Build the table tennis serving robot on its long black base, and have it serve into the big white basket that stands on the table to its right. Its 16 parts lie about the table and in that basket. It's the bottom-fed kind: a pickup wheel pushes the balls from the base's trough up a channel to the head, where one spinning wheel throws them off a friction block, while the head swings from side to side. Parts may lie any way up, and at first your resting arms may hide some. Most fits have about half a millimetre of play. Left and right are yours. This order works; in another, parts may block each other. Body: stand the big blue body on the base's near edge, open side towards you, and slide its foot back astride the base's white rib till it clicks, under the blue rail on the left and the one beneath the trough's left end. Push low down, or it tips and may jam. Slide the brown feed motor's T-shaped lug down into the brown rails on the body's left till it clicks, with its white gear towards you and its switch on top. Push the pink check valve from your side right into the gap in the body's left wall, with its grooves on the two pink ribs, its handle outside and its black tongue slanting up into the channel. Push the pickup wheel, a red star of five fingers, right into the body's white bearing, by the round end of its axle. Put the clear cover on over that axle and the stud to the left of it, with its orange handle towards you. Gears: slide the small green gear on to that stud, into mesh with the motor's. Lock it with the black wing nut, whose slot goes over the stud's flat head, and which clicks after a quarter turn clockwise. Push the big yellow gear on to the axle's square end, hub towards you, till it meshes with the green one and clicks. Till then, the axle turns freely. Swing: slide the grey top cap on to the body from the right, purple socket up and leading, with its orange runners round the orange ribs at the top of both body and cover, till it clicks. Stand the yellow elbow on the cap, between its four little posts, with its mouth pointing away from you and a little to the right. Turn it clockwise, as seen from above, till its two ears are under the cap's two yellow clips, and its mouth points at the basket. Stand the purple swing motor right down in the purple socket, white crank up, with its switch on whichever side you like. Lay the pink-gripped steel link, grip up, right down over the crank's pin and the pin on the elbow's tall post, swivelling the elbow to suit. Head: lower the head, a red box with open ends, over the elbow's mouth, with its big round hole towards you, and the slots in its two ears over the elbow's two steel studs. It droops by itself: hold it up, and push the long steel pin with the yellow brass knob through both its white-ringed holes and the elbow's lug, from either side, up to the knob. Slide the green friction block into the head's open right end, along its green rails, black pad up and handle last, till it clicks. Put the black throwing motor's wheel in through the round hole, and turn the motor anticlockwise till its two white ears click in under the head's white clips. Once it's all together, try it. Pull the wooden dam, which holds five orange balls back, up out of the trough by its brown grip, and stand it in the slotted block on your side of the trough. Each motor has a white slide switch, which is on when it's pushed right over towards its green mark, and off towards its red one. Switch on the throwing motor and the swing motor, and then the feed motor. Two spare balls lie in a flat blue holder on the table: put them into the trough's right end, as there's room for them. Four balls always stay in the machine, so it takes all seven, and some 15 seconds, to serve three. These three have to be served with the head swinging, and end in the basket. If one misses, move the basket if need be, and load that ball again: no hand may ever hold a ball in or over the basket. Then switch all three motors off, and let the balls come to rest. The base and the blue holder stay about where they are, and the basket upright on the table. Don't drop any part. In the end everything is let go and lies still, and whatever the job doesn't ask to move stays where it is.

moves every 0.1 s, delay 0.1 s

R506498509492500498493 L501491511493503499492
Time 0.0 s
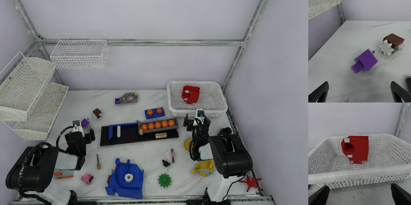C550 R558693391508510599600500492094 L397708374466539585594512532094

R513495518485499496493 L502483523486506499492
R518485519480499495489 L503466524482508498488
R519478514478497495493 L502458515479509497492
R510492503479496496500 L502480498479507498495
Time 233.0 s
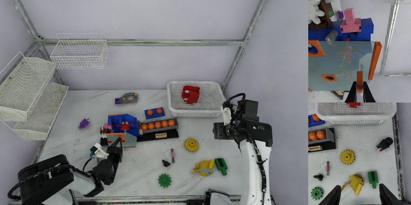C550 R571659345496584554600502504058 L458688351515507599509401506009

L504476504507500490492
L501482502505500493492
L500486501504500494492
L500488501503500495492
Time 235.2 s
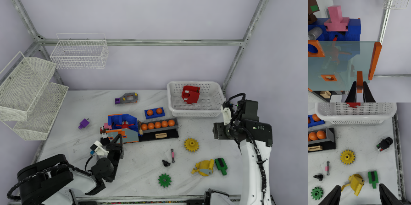C550 R571659345496584554600502504058 L458682353514500599500400500009

L503507505
L503505505
L502504505
L502505505
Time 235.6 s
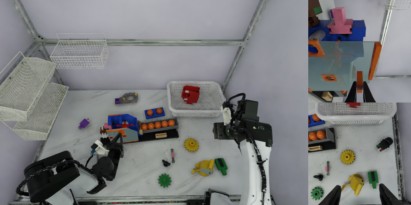C550 R571659345496584554600502504058 L457684355514500599500400500009

L502506505
L502506505
L502505504
L502503502
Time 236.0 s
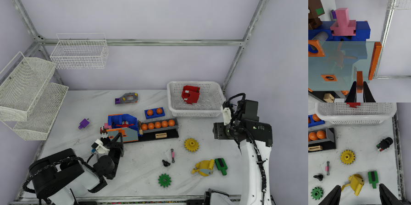C550 R571659345496584554600502504058 L457687357514502599502400501009

L502498501
L502496500502501498492
L502496500502501497492
L501496500502500498492
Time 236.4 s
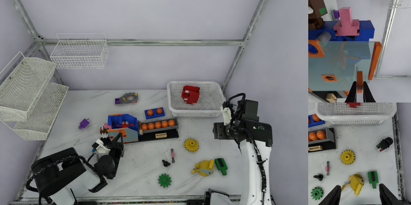C550 R571659345496584554600502504058 L458687357515502599502400502009

L501497500502500498492
L501497500502500498492
L501497500502500498492
L500496499502501497492
L500495499502501497492
L500496499502500497492
L500496499502500497492
L500495499502500497492
L500496499502500497492
L500496499502500497492
L500495499502501497492
L500495499502501497492
L500496499502500497492
L500496499502500497492
L500496499502500497492
L500495499502500497492
L500496499502500497492
L500495499502501497492
L500495499502501497492
L500495499502501497492
L500495499502500497492
L500495499502500497492
L500495500502500497492
L500495499502501497492
L500495499502501497492
L500495499502500497492
L500495499502500497492
L500495499502500497492
L500495499502500497492
L500495499502501497492
L500495500502501497492
L500495500502500497492
L500495499502500498492
L500495499502500498492
L500495500502500498492
L500495500502500498492
L500495500502500498492
L500495499502501498492
L500495500502501498492
L500495499502500498492
L500495499502500498492
L500495500502500498492
L500495500502500498492
L500495500503500498492
L500495499503500498492
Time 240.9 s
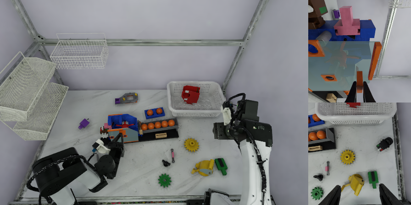C550 R571659345496584554600502504058 L458687357515502599502400502009

L500494499503500497492
L500494499502500498492
L500494500502500498492
L500494500502500498492
L500494500502500498492
L500494499502501498492
L500494499502501498492
L500494499502500498492
L500495499
L500494499502500498492
L499494500502500498492
L499494500502500498492
L500494500
L500494499502500498492
L500494499
L500494499
L500494500502500498492
L499494500
L499494500502500498492
L500494499502501498492
L500494499502501498492
L500494499
L500494499
L500494499
L500494499
L500494499
L500494499
L500495499
L500495499
L499495499
L499494499502500498492
L499495499
L499495499
L499494499502500498492
L499494499502500498492
L499495499502500498492
L499495499
L499494499502500498492
L499495500
L499495500502500498492
L499494499502500498492
L499495499
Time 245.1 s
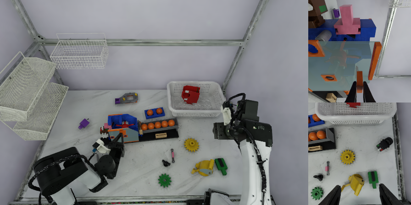C550 R571659345496584554600502504058 L458688357515502599502400502009

L499495499
L499495499502499498492
L499494499502499498492
L498494500502499498492
L497495500502499498492
L498495500502499498492
L498494500502499498492
L498494500502499498492
L498495500502499498492
L498495500502499498492
L498494500502499498492
L498495500502499498492
L498495499502499498492
L498495499502499498492
L498495500502499498492
L498494500502499498492
L498494500502499498492
L498495500502499498492
L498495500502499498492
L498495500502499498492
L498495499502499498492
L498495499502499498492
L498494500502499498492
L498494500502499498492
L498495500502500498492
L499495500
L499494499502500498492
L499495499502500498492
L499495499
L499495499502499498492
L499494499502499498492
L498494500502499498492
L498495500502499498492
L498495500502500498492
L499494500502500498492
L498494500502499498492
L499495499502500498492
L499495499
L498495500502499498492
L499495499502499498492
L499494499502499498492
L498494500502500498492
L498495500502499498492
L498495500502500498492
L499495499502500498492
L498494500502499498492
L499494499502500498492
L499495499502499498492
L499495499
L498494500502499498492
L498494500502499498492
L498495500
L498495500501500498492
L498495501
L498495500
L499496500
L499497500
L499498500
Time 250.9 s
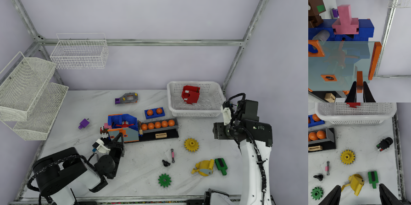C550 R571659345496584554600502504058 L458687357515501599501400501009

hold
hold
L499498500
L499498500
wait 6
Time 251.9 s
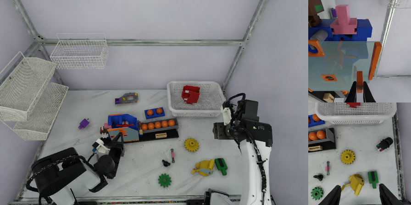C550 R571659345496584554600502504058 L458686357515500599500400500009

hold
L499502500
L499502500
L499502500
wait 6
L500501503
L499501506
L500501508
L501501509
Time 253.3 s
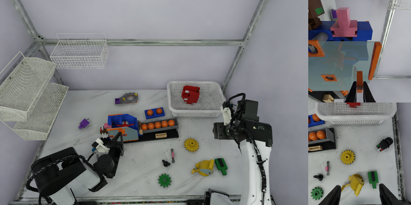C550 R571659345496584554600502504058 L457686358516500599500400500009

L501501508
L501501507
L502501505
L502502504
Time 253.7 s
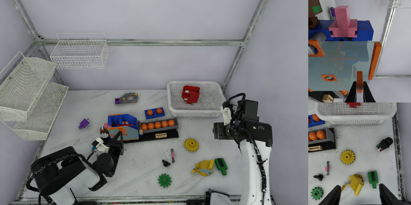C550 R571659345496584554600502504058 L457686359517500599499400500009

L501502504
L501501504
L501501504
L502501504
L501501504
L501501504
L501501504
L501501504
L501501504
L501500503
L501500502
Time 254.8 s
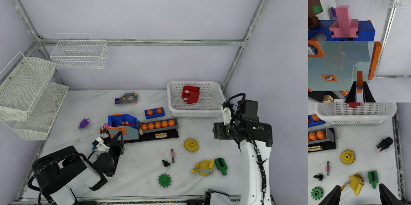C550 R571659345496584554600502504058 L458686360516500599499400500009

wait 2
L500500502
L500500503500499500492
L499501504
L500501504
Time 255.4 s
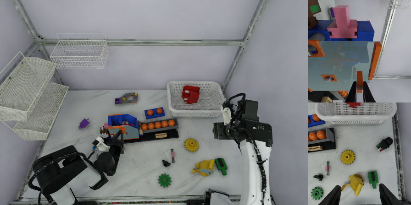C550 R571659345496584554600502504058 L457686360516500599499400500009

L500500504500500499492
L500500504
L500500503
hold
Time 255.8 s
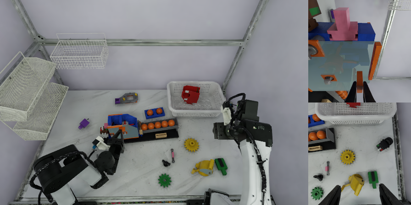C550 R571659345496584554600502504058 L457686362515500599499400500009

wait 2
L500501501
L500500503
L500500504
L500500504
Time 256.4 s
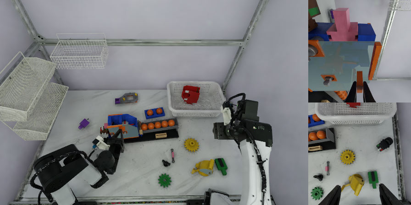C550 R571659345496584554600502504058 L457686362515500599498400500009

L500500503
L501500503500500501492
L501500503
L501500502
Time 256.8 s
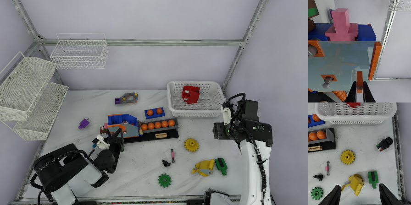C550 R571659345496584554600502504058 L457686363514500599498400500009

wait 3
L501500501
L501500502
L500500503
L500501504
L500500504
